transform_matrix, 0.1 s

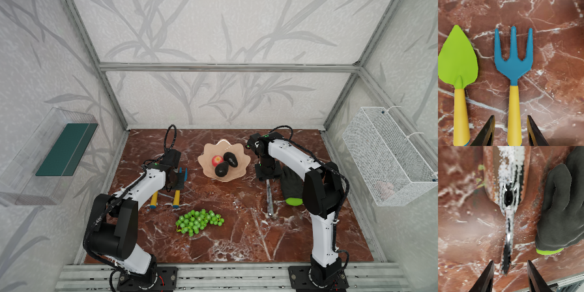R 352 -167 86, -4 -22 -97, 2 -97 22, 38. L 342 240 77, 37 1 -93, 0 -100 -1, 37. Camera -124 65 893, 64 -2 -77, -1 -100 1
right matrix: 0.999 0.023 -0.044 0.352 0.013 -0.975 -0.222 -0.167 -0.048 0.221 -0.974 0.086; gripper: 0.038
left matrix: 0.929 -0.004 0.371 0.342 -0.008 -1.000 0.009 0.240 0.371 -0.011 -0.929 0.077; gripper: 0.037

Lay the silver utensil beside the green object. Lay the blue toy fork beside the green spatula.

right matrix: 1.000 0.001 -0.015 0.354 -0.002 -0.978 -0.208 -0.164 -0.015 0.208 -0.978 0.099
left matrix: 0.921 -0.003 0.389 0.344 -0.004 -1.000 0.002 0.239 0.389 -0.004 -0.921 0.093; gripper: 0.038
